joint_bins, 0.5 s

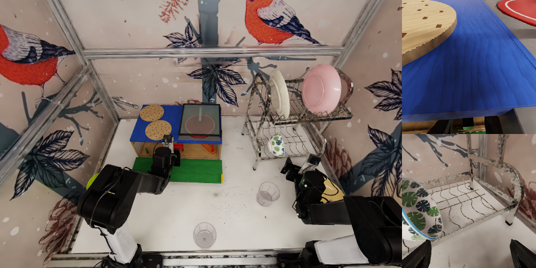R joints -2 86 11 62 18 8, 350 -365 111, 91 -33 -24, -36 -93 -7, 90. L joints -17 105 39 43 -9 -5, 452 195 89, 91 -11 -39, -11 -99 1, 36. Camera -48 61 797, 64 0 -77, -1 -100 -1

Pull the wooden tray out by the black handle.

128 128 128 128 128 128 255 128 128 128 128 129 129 103
